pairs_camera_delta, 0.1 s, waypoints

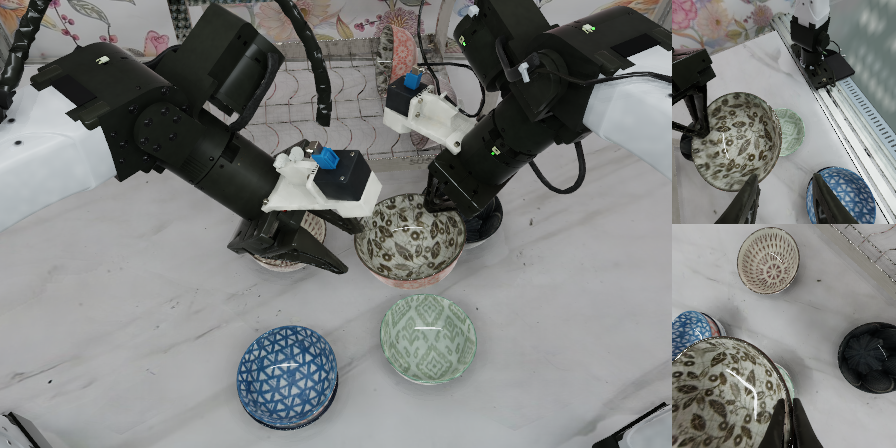R 106 -25 634, -39 42 82, 62 -54 57, 6. L 6 19 541, 75 52 42, -35 84 -42, 40. Camera 708, 0 -58 -81

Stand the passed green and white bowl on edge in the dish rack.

R: position x=-7 y=-1 z=-5 rotation rx=-0.1 ry=-2.2 rz=+0.6 grip=-6 | L: position x=-1 y=+0 z=+0 rotation rx=+0.2 ry=+0.2 rz=+0.1 grip=-1
